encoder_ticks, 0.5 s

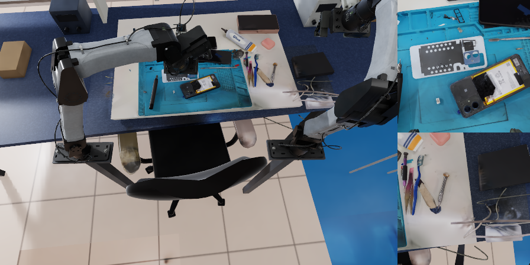R joints -13 78 98 -84 -6 -10, 277 -447 304, 44 0 -90, -2 -100 -2, 92. L joints -67 114 107 -65 -29 -58, 256 21 185, 56 -6 -83, -7 -100 2, 65. Camera -281 -17 815, 40 -2 -91, -2 -100 1
1896,2935,3158,1092,1976,1929,92,1291,3349,3271,1313,1714,1387,65

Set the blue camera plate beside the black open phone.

1896,2935,3158,1092,1976,1929,92,1357,3499,3339,1345,1781,1389,52
